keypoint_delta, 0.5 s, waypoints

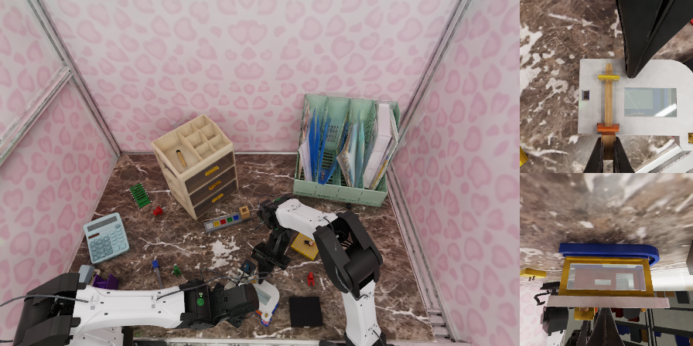R -4 834 288, -38 73 -57, 84 1 -54, 0. L -65 828 231, 26 88 40, 84 -1 -54, 11. Camera 912, -1 77 63, 100 1 0

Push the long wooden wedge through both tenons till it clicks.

R501524499517508500517507501 L500499499516498492484498512
